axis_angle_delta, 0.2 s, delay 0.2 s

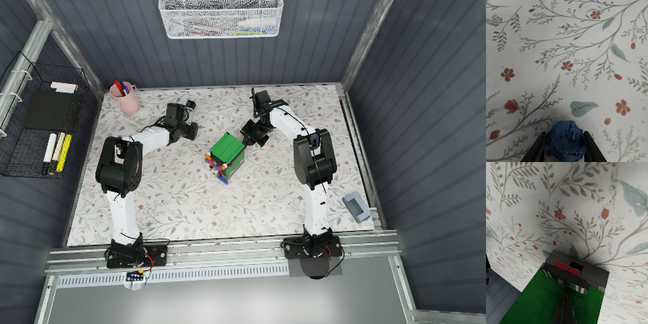R 393 -84 75, -1 54 -84, -57 -69 -44, 0. L 511 127 32, 60 -27 -75, -41 -91 0, 33. Camera -146 -48 965, 46 -3 -89, -5 -100 0

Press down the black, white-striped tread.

right position: -0.3 -0.1 -1.4; rotation: 0.09 0.79 0.61 0.9
left position: -3.3 -2.5 8.8; rotation: -0.10 -0.27 -0.96 7.2; gripper: 2.1
